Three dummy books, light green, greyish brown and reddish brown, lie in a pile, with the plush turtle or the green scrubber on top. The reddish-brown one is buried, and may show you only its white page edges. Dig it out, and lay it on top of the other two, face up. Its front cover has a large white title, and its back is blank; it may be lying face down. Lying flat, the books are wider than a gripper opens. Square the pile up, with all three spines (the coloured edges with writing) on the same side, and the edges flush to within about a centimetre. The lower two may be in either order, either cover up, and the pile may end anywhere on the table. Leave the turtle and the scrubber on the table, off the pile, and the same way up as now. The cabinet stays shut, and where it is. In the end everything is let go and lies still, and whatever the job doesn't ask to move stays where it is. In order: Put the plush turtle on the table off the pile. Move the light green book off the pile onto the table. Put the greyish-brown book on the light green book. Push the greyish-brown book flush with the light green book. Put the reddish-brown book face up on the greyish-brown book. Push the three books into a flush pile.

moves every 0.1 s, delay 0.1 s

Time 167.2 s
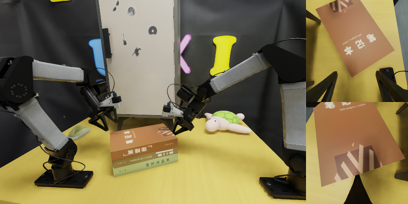C514 R520582398438579501503501600000 L453568397552584485476497403086

R498498497 L496492509505498503500
R498498497 L496493509505499503500
R498498497 L497495508504499502500
R498499498 L497498505502499502500
R498499498 L498499503
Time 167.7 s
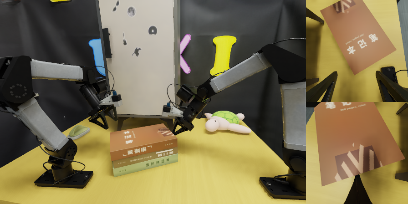C514 R520582397438578501502501600000 L452566399551585489477501403086

R499499499 L499499502
hold
hold
hold
hold
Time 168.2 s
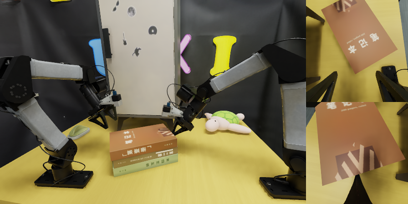C514 R520582397438578500502501600000 L452566399550586490477502403086

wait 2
R504497502
R508494503 L500500499
R510483504 L497496501
R512473504 L493492502
R503465505502503501500 L489487505
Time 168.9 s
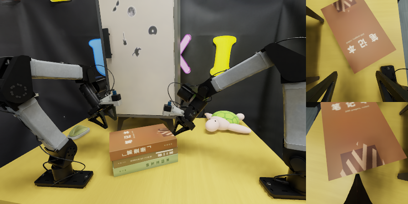C514 R522578394439579497500505600000 L450564399549586488479499402086

R493459505504506503500 L487484506
R481470496503512503500 L487483507503503499505
R473484488502518501500 L488484507503503498505
R476495490501519499500 L491489506503504498500
R479502492500523497500 L493491505503504498500
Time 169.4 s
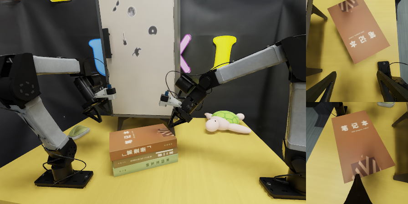C514 R513568388434575503507502600000 L445558401549587489480499402090

R478504493501526497500 L493490504502504498500
R479505493501525497500 L494491503502503498500
R478507494501526497500 L497494503503503498500
R475507498501528497500 L498497501502503498500
R475507500502526498500 L499498501
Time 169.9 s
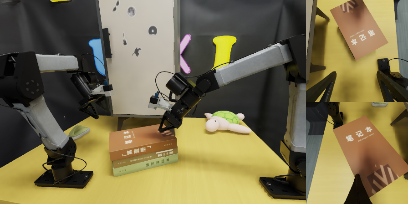C514 R501568377437575517530504595000 L443555402549587489478500402090

R473507499502527498500
R471506498503529499500
R473506499503526499500
R474507498503527498500
R473507498504528498500
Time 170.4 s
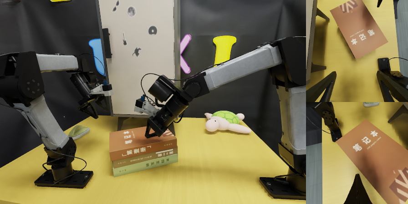C514 R490569370442576529549504587000 L442555402549586489477501403090

R473505499504526500500
R473506497505526500500
R472506497505528500500
R473505498505525501500
R477516500506523502500
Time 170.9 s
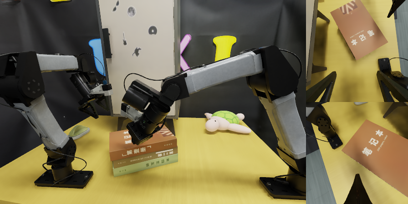C514 R478569361452577541568503573000 L443554402550586489476502403090

R480526504506522502500
R488539510506517500500
R495546513506512499500
R500542515506509498500
R505542516506507496500
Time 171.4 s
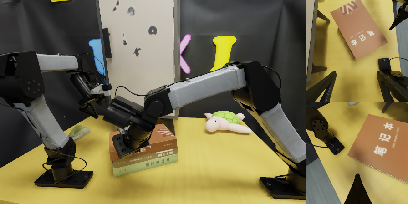C514 R471578359454575548577507563000 L443554402550586489476502403090

R505542517506506495500
R506540517506505494500
R506536519506505493500
R506532519506505494500
R506529518506504494500
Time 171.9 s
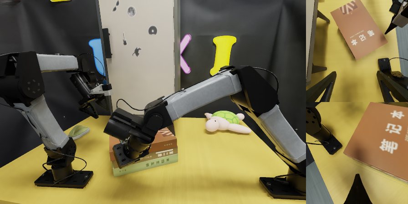C514 R470585359454575548578508563000 L443554402550586489476502403090

R507526520506505494500
R507525522506505494500
R506523523506505494500
R507523524506504493500
R506522524506504493500
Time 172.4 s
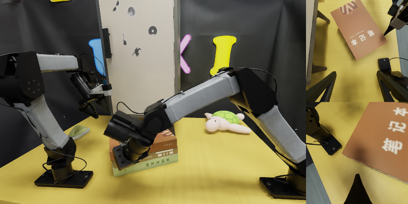C514 R470586360454574548578508562000 L443554402550586489476502403090

R506521523506504494500
R505520522506504494500
R505519521506504494500
R505519520505504494500
R505518519505504495500
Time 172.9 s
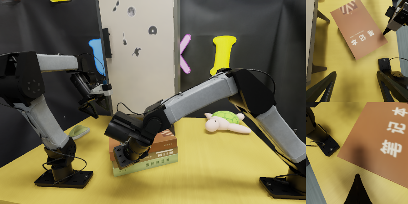C514 R470588362455575549578507562000 L443554402550586489476502403090

R505516519505504495500
R505516518505503495500
R505516518505503495500
R504514516505503496500
R503508510504503497500
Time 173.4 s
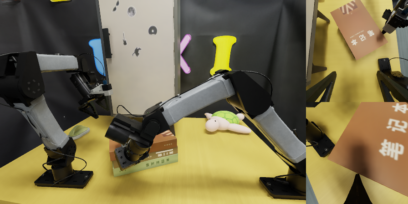C514 R471591365458575551579503561000 L443554402550586489476502403090

R501502505503502499500
R500497502
R499496502
R499497501
R499497500
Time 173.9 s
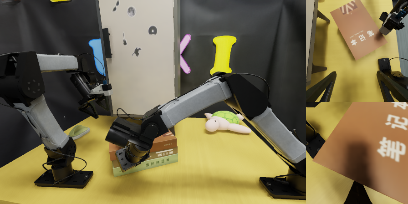C514 R471592366460575553580500560000 L443554402550586489476502403090

R499497500
R499498499
hold
hold
hold
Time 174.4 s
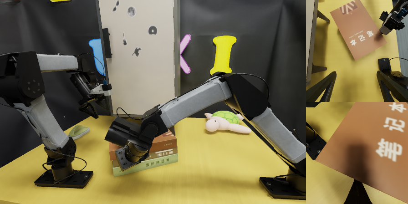C514 R471592367460574554580500559000 L443554402550586489476502403090

hold
R501499493
R503498487
R509491483500500500508
R512483476499499501508
R519469472499499501521
R525453473498499502517
R532442481498499505522
